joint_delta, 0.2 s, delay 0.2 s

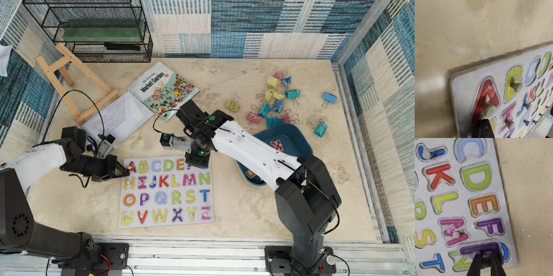R joints 43 114 91 -54 -14 -36, 285 18 75, -3 31 -95, 98 -16 -8, 8. L joints 11 97 47 -45 39 9, 249 244 18, 3 -64 -77, 6 -77 64, 0. Camera 47 -41 791, 40 2 -92, 2 -100 -1

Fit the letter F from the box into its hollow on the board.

R506534482549516471493 L502510492507465497500
